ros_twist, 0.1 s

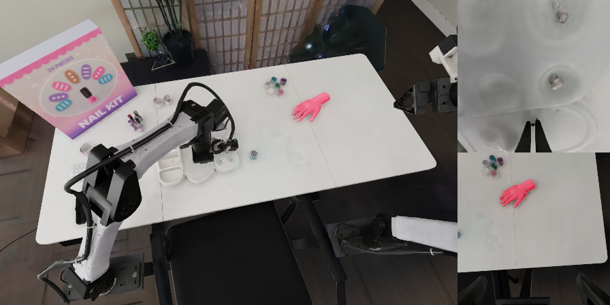R 269 -445 326, 49 0 -87, -2 -100 -1, 92. L 327 82 43, -2 2 -100, -100 0 2, 3. Camera 14 39 724, 43 -6 -90, -14 -99 0

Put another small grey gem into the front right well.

right_twist: {linear: {x: 0.000, y: 0.000, z: 0.000}, angular: {x: 0.00, y: 0.00, z: 0.00}}
right_gripper: {position: 0.092}
left_twist: {linear: {x: -0.003, y: 0.002, z: 0.005}, angular: {x: 0.00, y: 0.00, z: 0.00}}
left_gripper: {position: 0.000}
